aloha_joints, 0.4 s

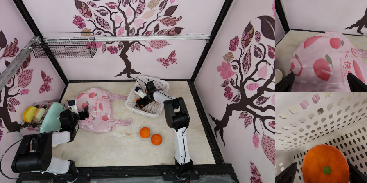R joints 16 128 92 -29 -23 -23, 476 -92 45, 27 50 -82, 72 -67 -17, 89. L joints 4 85 21 45 5 -3, 387 324 128, 95 0 -32, 2 -100 6, 94. Camera -120 -63 913, 63 -1 -77, -2 -100 -1
[0.078, 1.486, 0.370, 0.793, 0.081, -0.048, 1.00, 0.279, 2.237, 1.614, -0.499, -0.408, -0.395, 0.94]

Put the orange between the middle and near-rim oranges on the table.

[0.078, 1.486, 0.370, 0.793, 0.081, -0.048, 1.00, 0.289, 2.276, 1.627, -0.442, -0.381, -0.352, 0.50]
